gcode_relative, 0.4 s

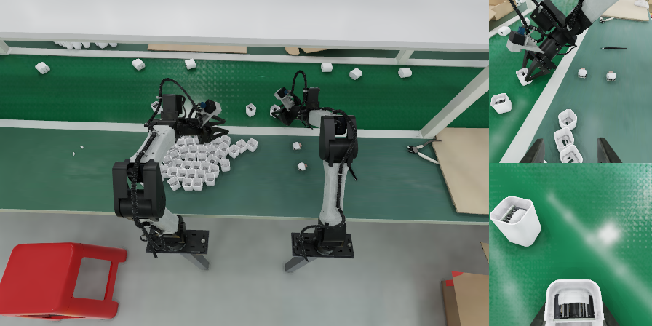R 561 -106 21, 47 71 -53, 82 -57 -3, 33. L 346 101 200, 28 -89 -35, -95 -31 1, 41. Camera -177 23 940, 46 0 -89, 2 -100 1

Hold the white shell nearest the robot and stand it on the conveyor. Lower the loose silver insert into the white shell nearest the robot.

T1 G91 G1 X-0.1 Y-0.5 Z-1.5 A-0.2 B0.0 C0.3 S69.7
T2 G91 G1 X-0.2 Y0.0 Z1.1 A-0.2 B-0.3 C-0.2 S42.2
